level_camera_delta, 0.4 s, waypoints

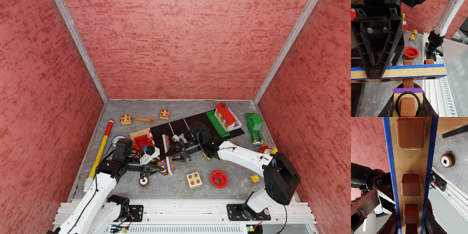R -22 683 317, -91 32 -25, 37 92 -16, 31. L -54 683 271, 94 33 6, 15 -23 -96, 31. Camera 886, 1 78 63, 100 -1 0

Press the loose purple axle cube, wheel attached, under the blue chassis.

R500501501500501500469 L503500501500500501469
